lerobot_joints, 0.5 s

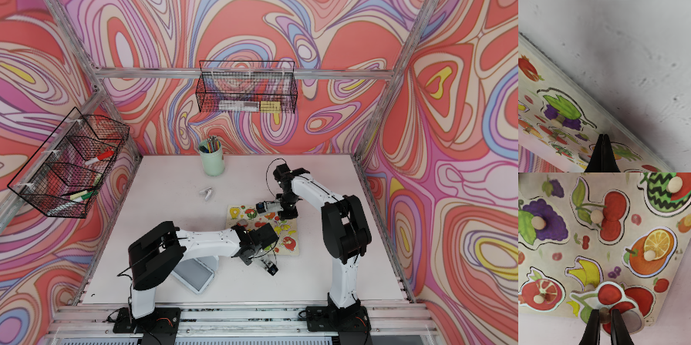R joints 22 113 86 -61 -6 -75, 341 -145 69, -1 13 -99, 99 12 1, 12. L joints -62 112 71 -33 -18 78, 233 -35 23, 38 -10 -92, -60 73 -32, 0. Camera -127 -48 895, 65 -1 -76, -1 -100 0
{"right_j1.pos": 22.4, "right_j2.pos": 112.6, "right_j3.pos": 86.1, "right_j4.pos": -61.2, "right_j5.pos": -6.4, "right_j6.pos": -75.3, "right_grip.pos": 12, "left_j1.pos": -62.3, "left_j2.pos": 112.3, "left_j3.pos": 71.2, "left_j4.pos": -32.7, "left_j5.pos": -17.7, "left_j6.pos": 78.0, "left_grip.pos": 0}

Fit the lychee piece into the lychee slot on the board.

{"right_j1.pos": 41.2, "right_j2.pos": 130.3, "right_j3.pos": 110.6, "right_j4.pos": -66.4, "right_j5.pos": -6.6, "right_j6.pos": -58.1, "right_grip.pos": 0, "left_j1.pos": -62.3, "left_j2.pos": 112.3, "left_j3.pos": 71.2, "left_j4.pos": -32.7, "left_j5.pos": -17.7, "left_j6.pos": 78.0, "left_grip.pos": 0}
